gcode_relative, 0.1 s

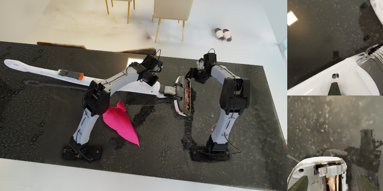R 463 -294 71, 38 32 -87, -12 -91 -39, 70. L 413 -36 113, 38 -34 -86, -68 -74 -1, 0. Camera -198 28 989, 50 -1 -87, 0 -100 1

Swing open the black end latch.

T1 G91 G1 X0.6 Y1.2 Z-1.9 A0.0 B-0.1 C0.0 S69.6
T2 G91 G1 X0.0 Y0.5 Z0.1
